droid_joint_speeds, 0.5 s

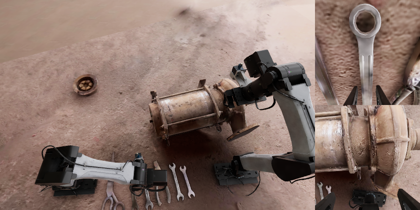R joints 10 76 97 -96 0 0, 225 -339 290, 27 5 -96, 17 -98 -1, 93. L joints -94 106 66 -49 1 -105, -27 56 21, -2 -1 -100, 17 -98 1, 29. Camera -109 -7 864, 50 -2 -86, -6 -100 -1

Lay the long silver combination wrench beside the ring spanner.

[0.00, 0.00, 0.00, 0.00, 0.00, 0.00, 0.00, 0.00, 0.00, 0.00, 0.00, 0.00, 0.01, 1.00]
